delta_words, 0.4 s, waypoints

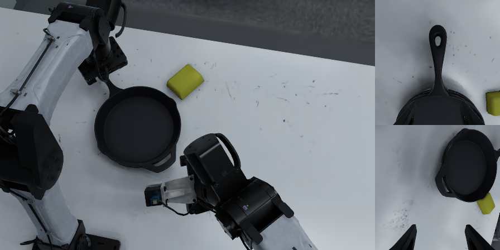R -1 656 135, -40 85 34, -13 -42 90, 65. L -207 678 402, -15 97 19, 83 2 56, 57. Camera 811, 0 93 36, 100 0 0

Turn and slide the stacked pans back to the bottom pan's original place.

R right 0 tipaway 0 open 1 L right 1 up 13 near 4 tipaway 2 open 1
